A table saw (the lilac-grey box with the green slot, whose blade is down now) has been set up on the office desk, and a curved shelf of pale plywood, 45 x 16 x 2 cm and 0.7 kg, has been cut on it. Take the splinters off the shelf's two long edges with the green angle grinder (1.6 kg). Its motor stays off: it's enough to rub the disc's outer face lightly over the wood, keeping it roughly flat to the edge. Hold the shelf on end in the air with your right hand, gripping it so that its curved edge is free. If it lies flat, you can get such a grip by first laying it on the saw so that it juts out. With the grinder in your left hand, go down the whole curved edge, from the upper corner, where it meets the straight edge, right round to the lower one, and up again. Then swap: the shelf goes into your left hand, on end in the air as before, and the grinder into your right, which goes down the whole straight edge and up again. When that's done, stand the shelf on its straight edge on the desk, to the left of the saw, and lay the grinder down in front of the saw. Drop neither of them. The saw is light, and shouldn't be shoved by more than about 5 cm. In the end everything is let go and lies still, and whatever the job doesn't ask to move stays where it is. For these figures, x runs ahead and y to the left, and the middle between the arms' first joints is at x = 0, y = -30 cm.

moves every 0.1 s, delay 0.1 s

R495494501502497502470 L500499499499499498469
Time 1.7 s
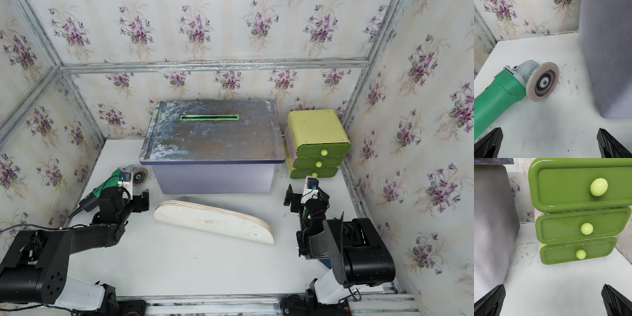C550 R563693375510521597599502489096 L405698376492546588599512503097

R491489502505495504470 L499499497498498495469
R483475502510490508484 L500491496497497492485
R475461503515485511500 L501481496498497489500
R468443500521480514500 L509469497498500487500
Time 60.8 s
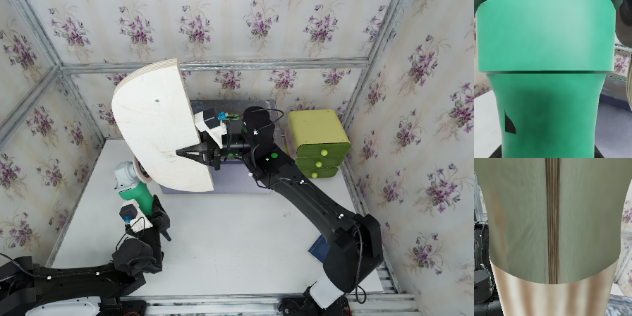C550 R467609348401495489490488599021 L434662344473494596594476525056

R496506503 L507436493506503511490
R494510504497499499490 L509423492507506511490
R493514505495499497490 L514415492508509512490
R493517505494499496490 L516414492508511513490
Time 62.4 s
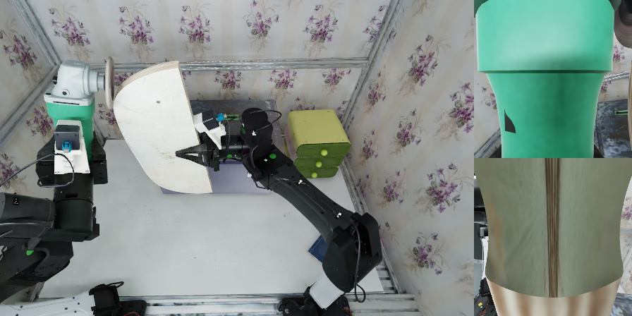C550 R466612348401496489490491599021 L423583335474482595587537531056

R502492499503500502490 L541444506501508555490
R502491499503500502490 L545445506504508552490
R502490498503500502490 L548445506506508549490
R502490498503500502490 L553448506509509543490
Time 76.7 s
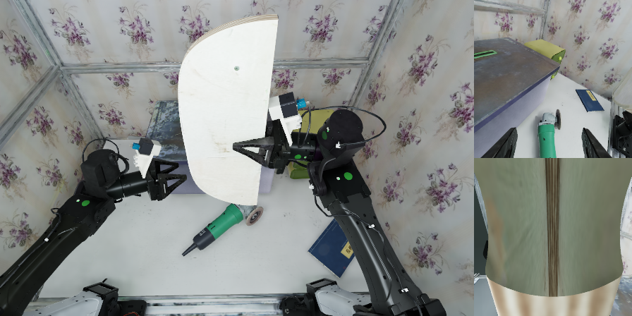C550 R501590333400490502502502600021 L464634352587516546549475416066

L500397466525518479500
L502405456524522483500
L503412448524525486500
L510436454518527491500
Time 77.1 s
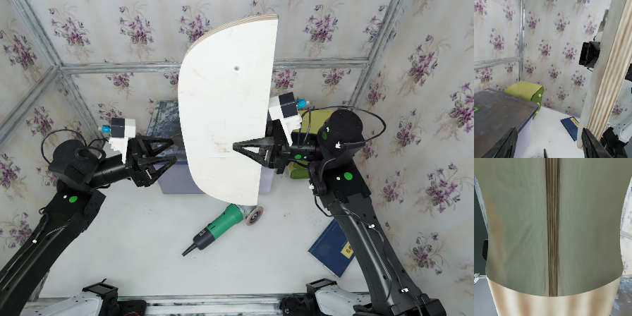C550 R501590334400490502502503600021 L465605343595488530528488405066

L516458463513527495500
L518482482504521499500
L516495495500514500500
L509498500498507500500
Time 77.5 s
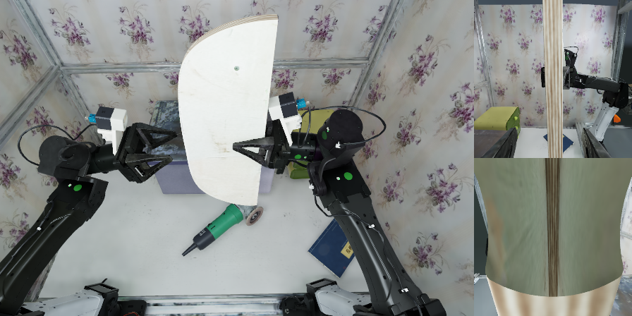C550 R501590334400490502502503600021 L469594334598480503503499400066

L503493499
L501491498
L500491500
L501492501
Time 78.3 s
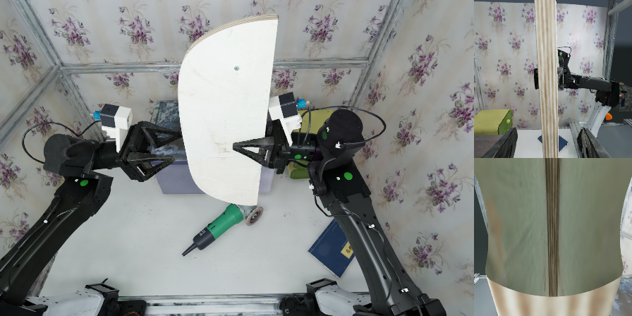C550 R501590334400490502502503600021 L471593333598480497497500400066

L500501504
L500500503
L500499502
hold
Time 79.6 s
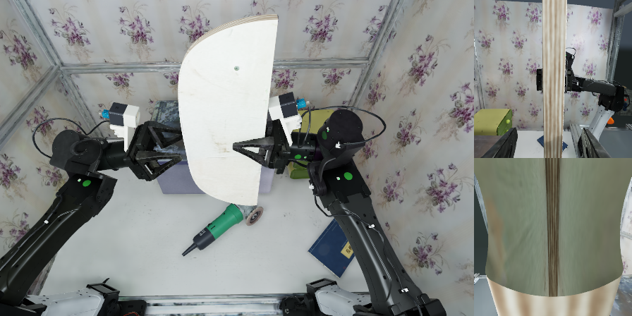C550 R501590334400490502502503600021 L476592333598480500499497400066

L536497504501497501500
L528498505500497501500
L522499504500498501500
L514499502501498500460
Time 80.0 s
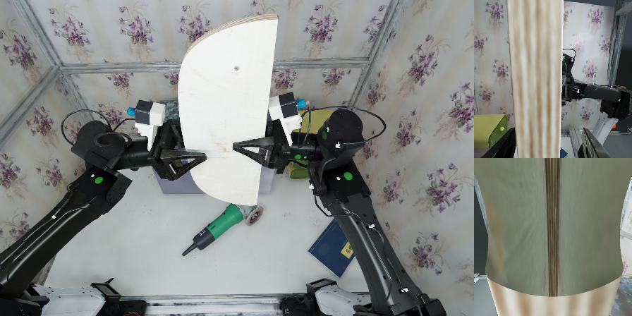C550 R501590334400490502502503600021 L488590332598480499499496400066

L509497500502499500460
L504498500502500500460
L501498499503501500473
L501499496503502500480
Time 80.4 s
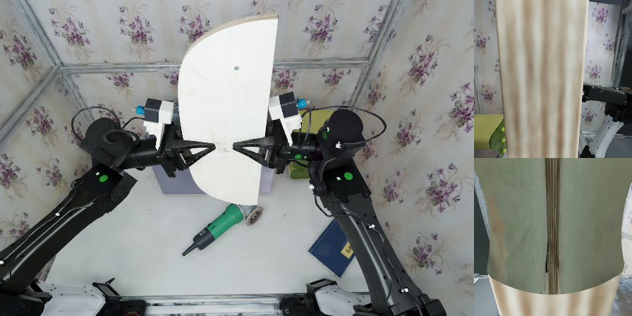C550 R501590334400490502502502600021 L490590333598480502501496400021

L501499496502502500480
R498510502495498498540 L498491494505501497480
R497518504490496496540 L495483491508501495490
R501524503487494495540 L490475487511500492490
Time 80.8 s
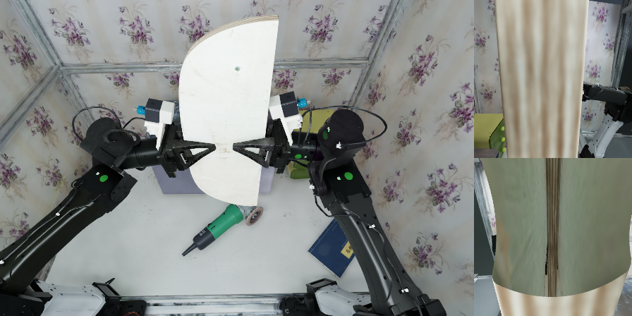C550 R501589334401489503503501600044 L491591333598481501500495400021

R505533502483490493538 L483463482515499489490
R513532501484489493533 L477459480517499487490
R520530502484490494515 L472455477519499485490
R523530502485492494500 L467452473521499484490
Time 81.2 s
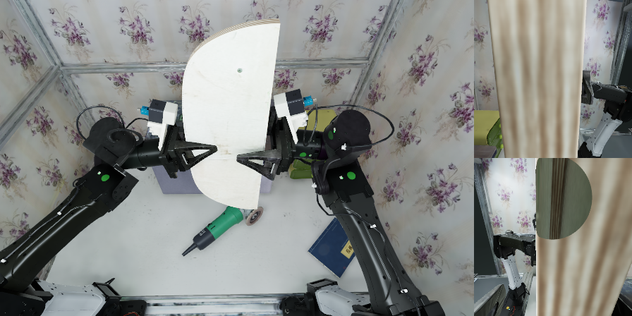C550 R504588334401489502502501600096 L491592334598483501499493400021

R523528499487493494500 L461450472522498484490
R518530509487497496500 L451453478521493486490
R514534521487500499500 L443458485520489488490
R495541546483502503500 L432462496518481491490
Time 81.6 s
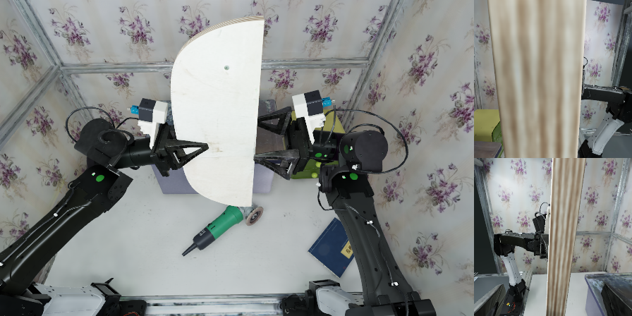C550 R511589335401488504504500600096 L485592336598481504503494400021

R479546569480504506500 L428466505515476493490
R459555578478507503500 L430469506513474494490
R447565578478509498500 L435472504512474496490
R442573565482511490500 L443475498511476497490
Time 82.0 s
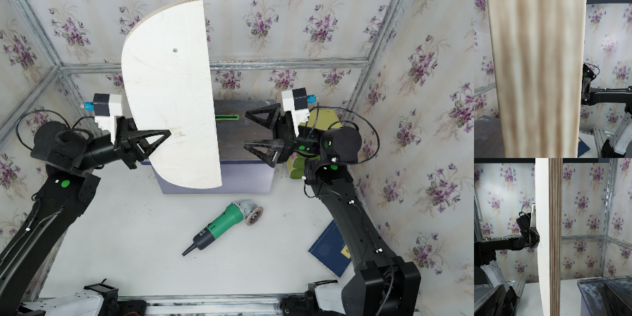C550 R504595350402480508507505600096 L464590344594481528528495404021

R442579554485512484500 L449475495511478498490
R444590540487510477500 L454475492512479498490
R446599531489508472500 L458475490513480499490
R451607519490505467500 L462475488514481500490
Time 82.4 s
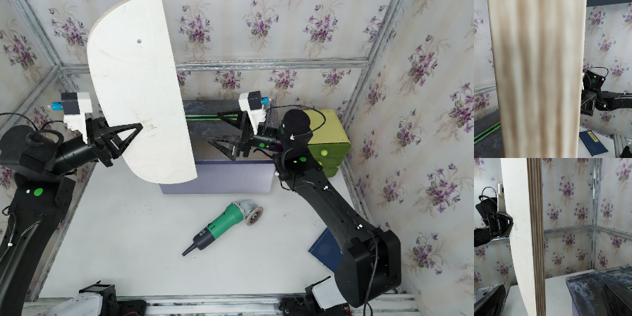C550 R486608363403488519518508598096 L448591349586484549548490413021

R456610509492503464500 L464474487515481501490
R463612498494499462500 L467474486515482501490
R469611490495497460500 L469474485515482502490
R477611482496493459500 L472474484515483502490
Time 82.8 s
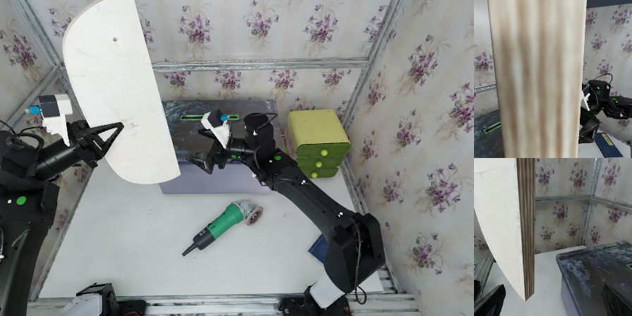C550 R470628366404513525525500597096 L436592350577487563562487422021

R484610477497491458500 L474474484516484503490
R493608472497488457500 L476473483516485503490
R500606469498486456500 L478473483516485504490
R509603466498484455500 L481473483516486505490
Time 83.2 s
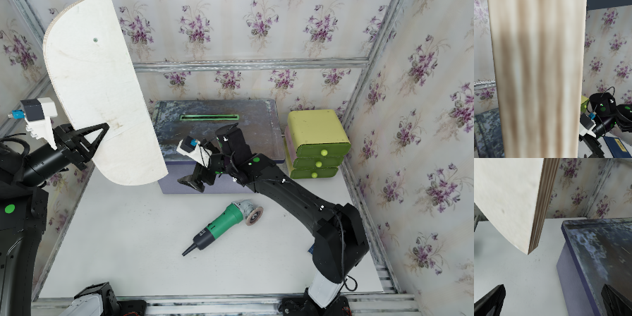C550 R462649363413543525519483597096 L428593350567488573572485432021

R516600464498483455500 L483473482517487505490
R525596465497481455500 L486472481517489506490
R531592466496480454500 L487471481517490506490
R539586468495479454500 L492469481518492507490
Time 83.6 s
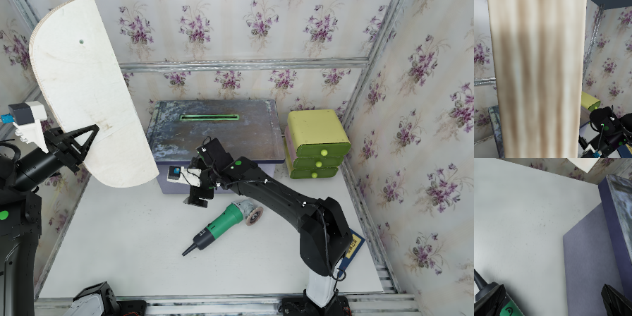C550 R462669358432570522499469595096 L422594350559490580578484440021

R545582467494478454500 L496468481518493507490
R551576466492476454500 L500467481519495507490
R554571465491475454500 L502467480519496507490
R556564466489475455500 L502466481520497508490
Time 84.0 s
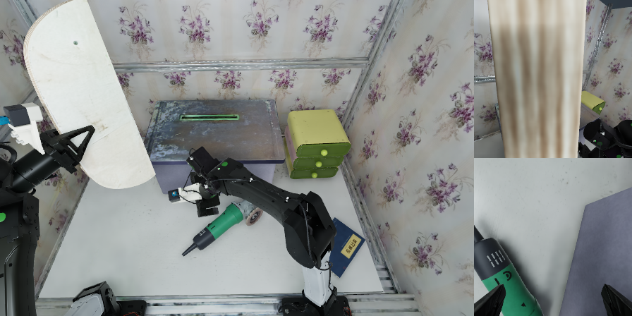C550 R469685357460589521472467590096 L420595350556491582580483443021

R557558465487475456500 L502466481520497508490
R553549466485478461500 L502466481519497507490
R548543466483480465500 L503467482519497507490
R539535467483486473500 L504470486517498507490
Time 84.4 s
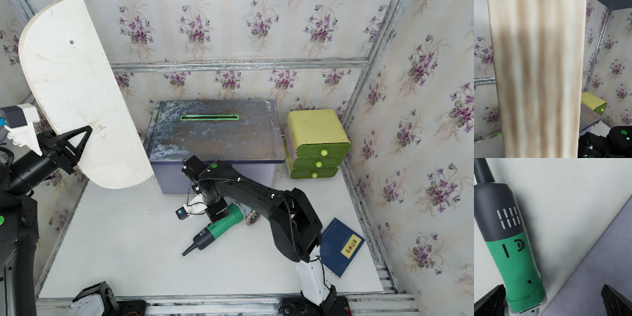C550 R478695356488597519445477581096 L419593348555489583582485444021

R531530468482491480500 L503475491515499506490
R526527468482495485500 L500481496511499504490
R524525468482497487500 L500485499509499503490
R523524467482498489500 L499489500506499502490
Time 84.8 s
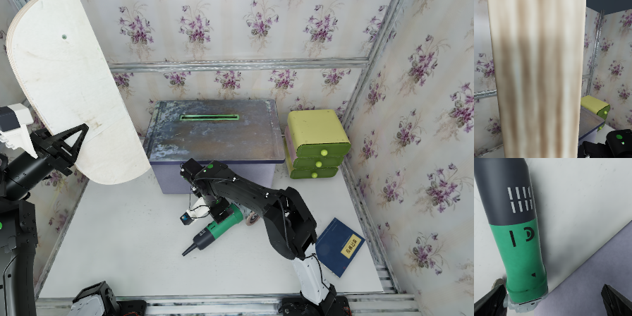C550 R481697356497598519437483576096 L420589345555484582582494444021

R522524467482498489500 L499492500504499501490
R521524467482499489500 L499495500
R521524467482499489500 L499497500
R520522469483499490500 L500498500
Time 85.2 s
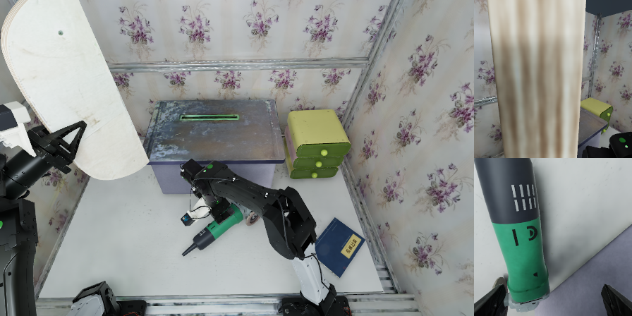C550 R482698355499598518436486576096 L420587345555481581583498444021

R517517472485499492500 L500498500
R515510478489500494500
R511505485493500496500
R507502491496500497500
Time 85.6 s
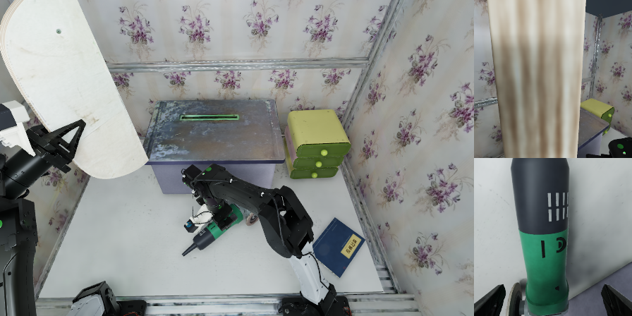C550 R485703350505600507435498576096 L420586345554480582583498444021

R504500496
R501498499
hold
R499498502
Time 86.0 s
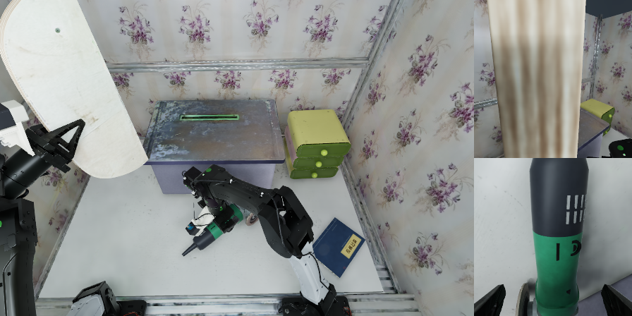C550 R487704348507600503435502576096 L420586345554480582583498444021

R499498502
R499499502
R499499502
R499499502
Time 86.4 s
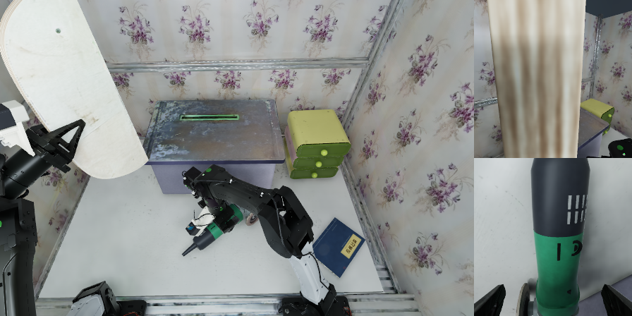C550 R487704347507600503435502576096 L420586345554481582583498444021

R499499502
R499499502
R499499502
R496503505502500502486
R493508507503500503486
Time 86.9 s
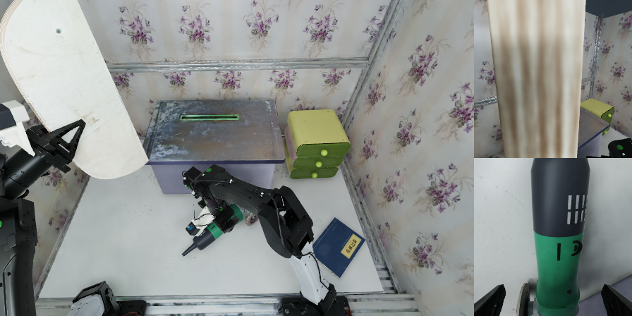C550 R487704348507600503435502576093 L420586345554481582583497444021

R493521508503500503492
R495533507
R499540505
R501541504
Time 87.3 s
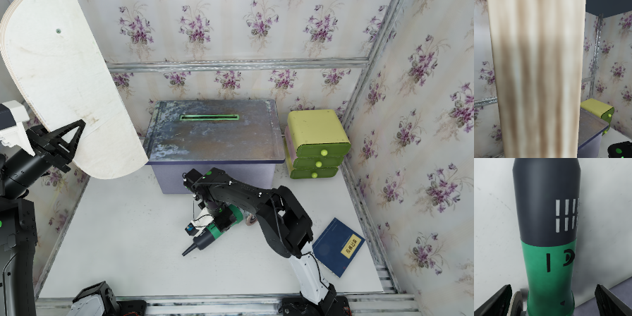C550 R485709349505600506435499576083 L420586345554481582583497444021

R502534502500500500500
R502527502500500500500
R501519502500500499500
R503515500
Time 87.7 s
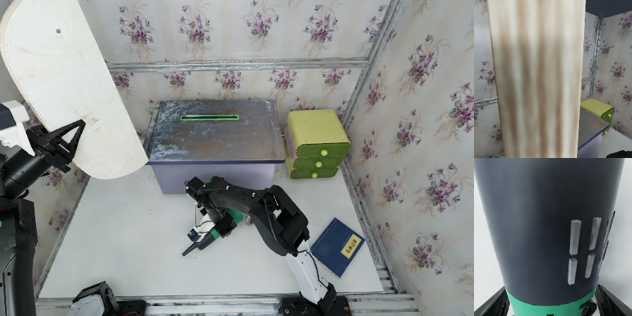C550 R486718349505600505435500576083 L420586345554481582583497444021

R504511499499500499460
R505509499499500498460
R504507499499500498460
R502507501500500499460
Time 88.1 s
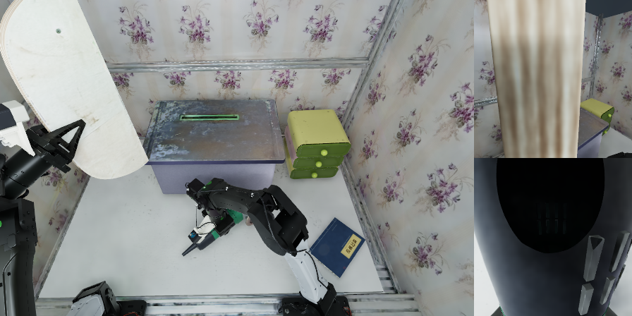C550 R486719348506600504435500576057 L420586345554481582583497444021

R503507500499499499460
R504507499499499498460
R503488502501500500490
R501470505503500501490
R503441503506505502490 L501499499501501501490
R504414501510509502490 L501499498502501502490
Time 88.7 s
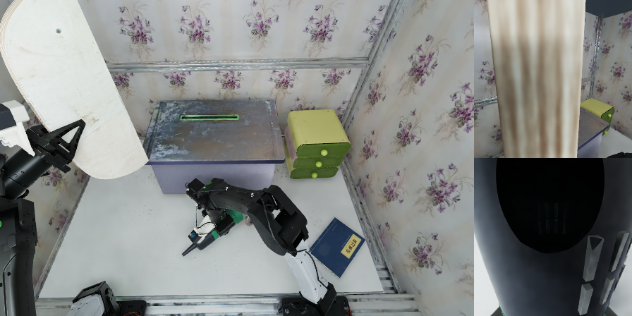C550 R486719348506600504435501576057 L420586345554481582583497444021

R501385507522518507490 L506496495507502507490
R498360517537526513490 L511494492512504511490
R495344529550529521490 L517493488517506516490
R496338539557532526490 L520494486519508519490
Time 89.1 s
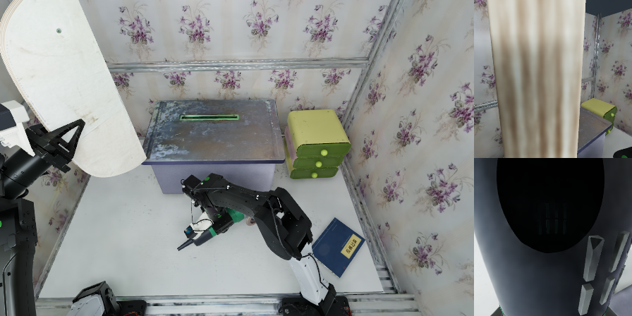C550 R485706347507599511446494584057 L420585345555479581583504445021

R504340546559534530490 L522499486519509519490
R510344551559536533490 L521504488517509517490
R519343553559537536490 L518509491514508514490
R523335552561538540490 L516512495511507512490
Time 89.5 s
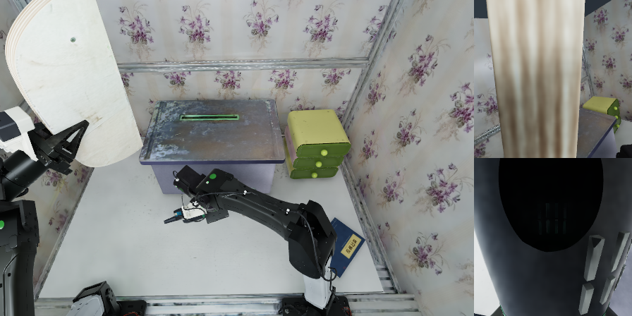C550 R484680351498590544471458586057 L427581340565474571576530442021

R528327547562538544490 L513515498508506510490
R535319543563539547490 L512517500506506508490
R544316536563539550490 L511520503503506506490
R552313529562540552490 L510522505501507504490
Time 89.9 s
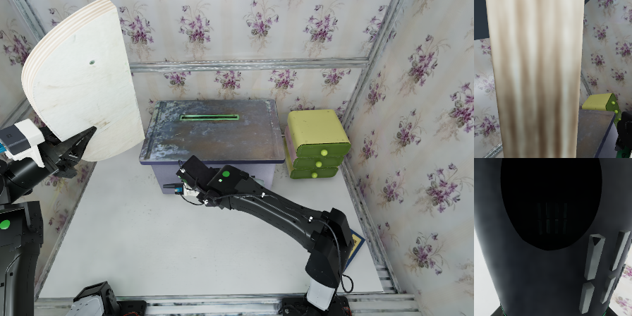C550 R487660360497572569502431572057 L432581336573473563567546442021

R560312521561541555490 L510524506498508502490
R568312513560542557490 L510525508495508501490
R573313503559541560490 L512528510491509499490
R577311493559539564490 L513531512488510498490
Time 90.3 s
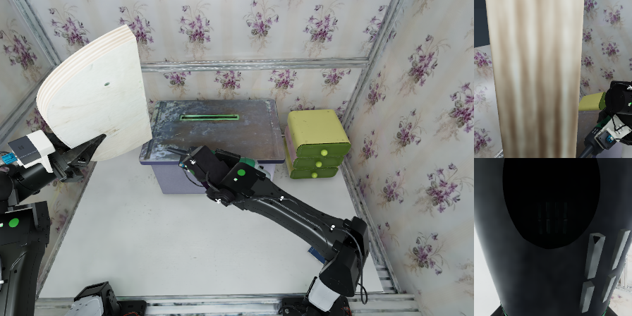C550 R493641366500551586533419548057 L436584334580473554559553439021

R579310482559536569490 L515537515484512496490
R582311472558533572490 L515541517479513495490
R584315463556530575490 L518544517474515494490
R585321454553526578490 L519546518470515493490
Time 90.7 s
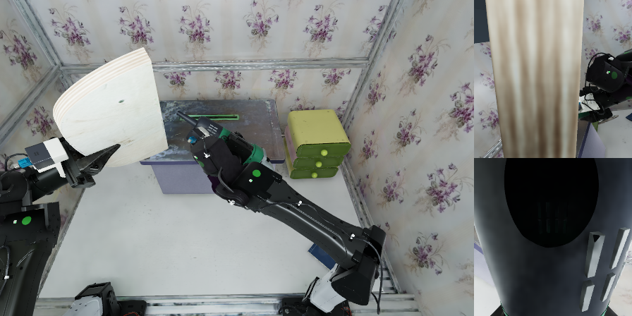C550 R500622367505529596561423520057 L442590333587476544550549429021

R584327447550520580490 L523552517464517493490
R582333440548514582490 L526557516460518493490
R578339435545507583490 L529561512456519494490
R577344432543502584490 L532563507455520496490
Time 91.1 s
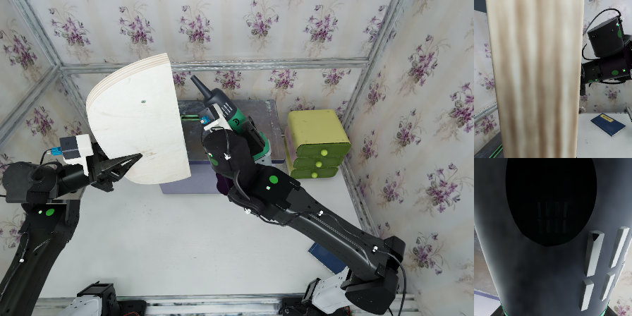C550 R504602361507509599583445499057 L450602337593482533536524410021

R572355434538497581490 L526555505462516498490
R569366436535493577490 L520546503470512499490
R566381445530492568490 L510531502481506500490
R565394453525493560490 L504520501489503501490
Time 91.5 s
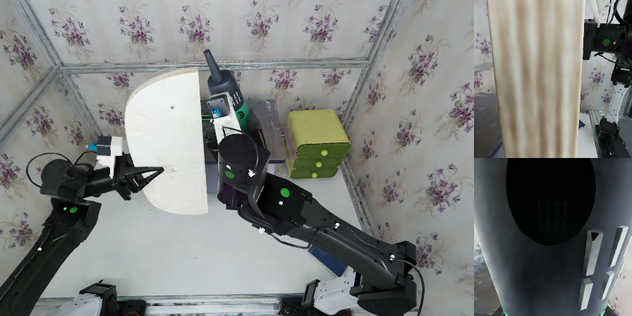C550 R503586350502495600596473497057 L458615338597488522521493403021

R568405463522495553490 L502514501493502501490
R569412469520497549490 L501513501493502501490
R570413471519497548490 L501513501494502501490
R569413471520497548490 L501514501494502501490
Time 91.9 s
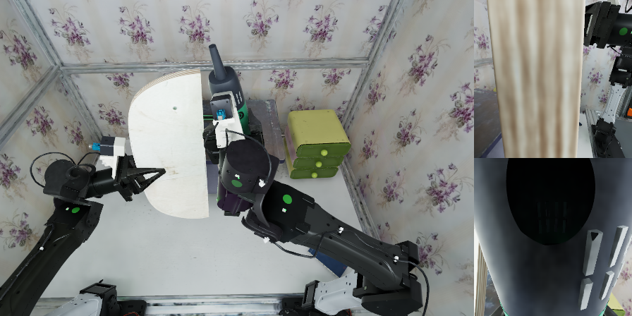C550 R502583347499492600598481499057 L459616338597488522521491403021

R569413471520497548490 L501513501494501501490
R569413471520497548490 L501512501495501501490
R567415471519497546490 L501507501496501501490
R563420473518497544490 L501504500
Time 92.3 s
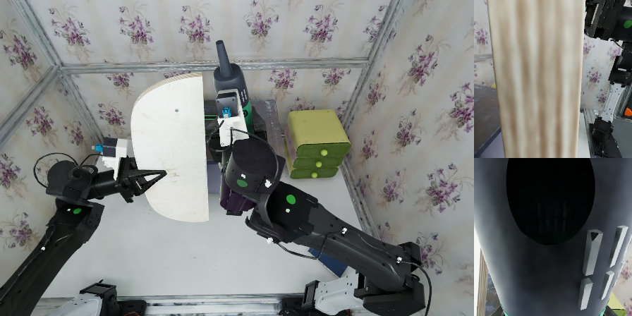C550 R504580346500490599599486499057 L459618338597489521520487403021

R553432477517497539490 L501503500
R537450484514497532490
R516470492510497523490
R495487501507497513490
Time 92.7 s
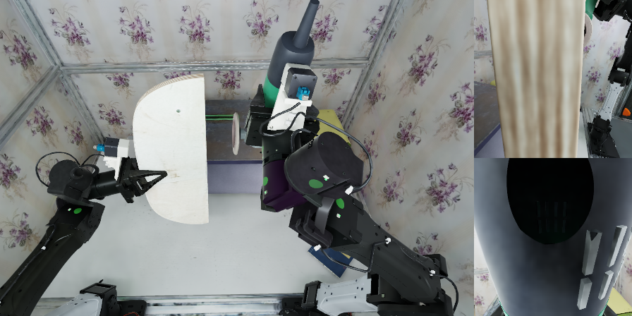C550 R523563339505479598599515498057 L459619339597490521520485403021

R478499506504497505490
R472504508503496500490
R475505506502496498490
R485503503502496498490
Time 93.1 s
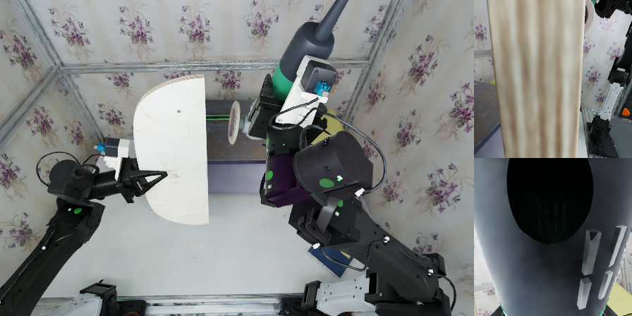C550 R522561340508477597597524498057 L459619339597490521519485403021

R496496498503496500490
R505490495504497503490
R509490494503498504490
R510491495502499504490
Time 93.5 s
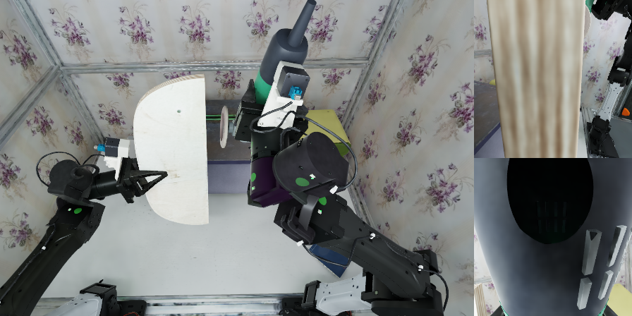C550 R517563341504477597598520501057 L459619339597490521519485403021

R511493495501500503490
R510494496501500503490
R508495497
R505497498
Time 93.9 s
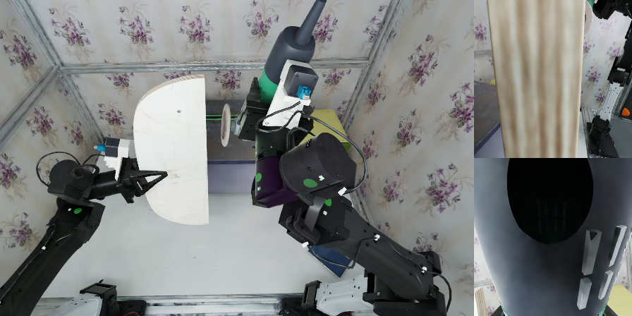C550 R519562340504476597598522502057 L459619339597490521519485403021

hold
R498500501
R498500501
R498500501
R498500501
R498500501
R498500501
R497501501
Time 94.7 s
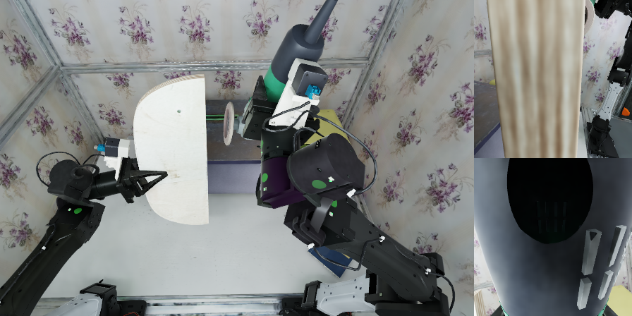C550 R520561339504475597597523502057 L459619339597490521519485403021

R497502502
R496503502
R496502502
R497502501
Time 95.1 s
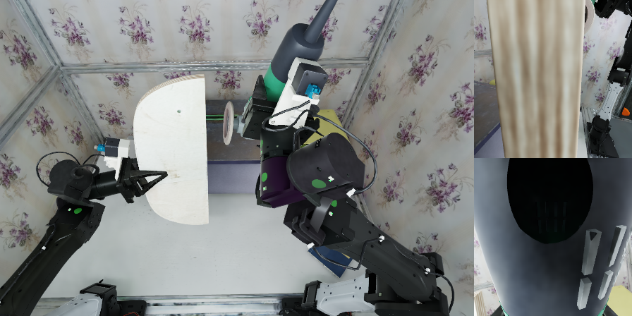C550 R520561340504475597597523502057 L459619339597490521519485403021

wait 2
R503499499
R503500499
R495481500507497495490
R487463500514493489490
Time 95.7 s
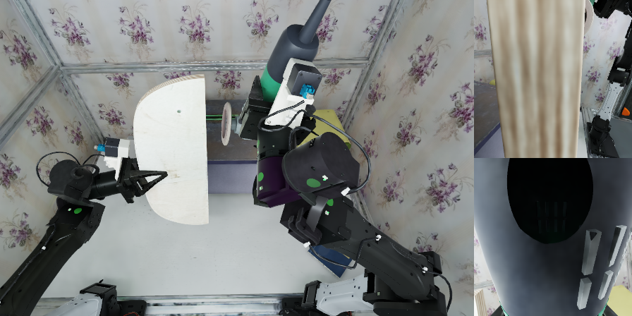C550 R519561340504475597597522502057 L459619339597490521519485403021

R479445498520491488490
R472437496524490489490
R467448493522490489490
R464462493520490488490
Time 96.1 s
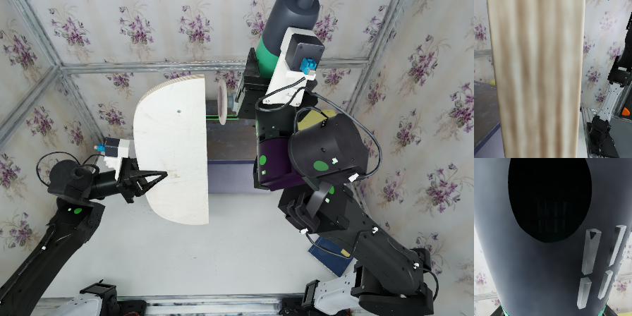C550 R515546340497461592598517510057 L459619339597490521519485403021

R470495499507494487490
R478521504495498487490
R484537506489501489490
R485547508486502489490
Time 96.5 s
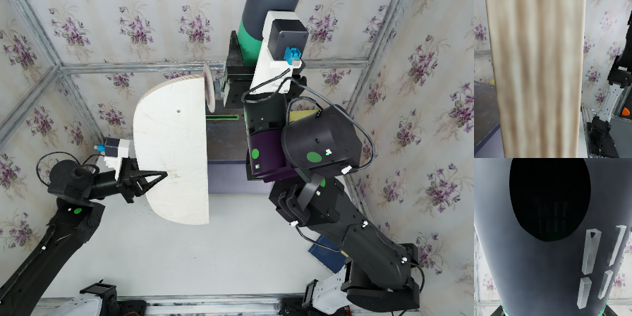C550 R509542339489454588598509517057 L459620339597490521519485403021

R488553508485502491490
R491554507485502494490
R496553505486503498490
R500551504487504501490
